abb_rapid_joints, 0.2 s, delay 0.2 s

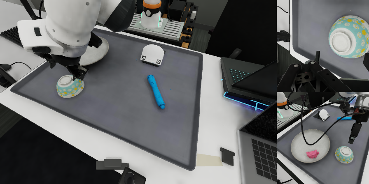R joints 3 44 1 -79 -43 119 18, 747 -73 110, 9 -57 -82, -11 81 -58, 78. Camera 900 303 421, -51 -22 -83, -42 91 2
MoveAbsJ [3.1,43.7,1.5,-79.4,-43.2,119.1,18.0], vmax, fine, tool0;
g_MoveTo 78.1;

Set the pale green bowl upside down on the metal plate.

MoveAbsJ [-10.8,42.6,10.8,-78.8,-25.1,122.2,-0.3], vmax, fine, tool0;
g_MoveTo 77.6;
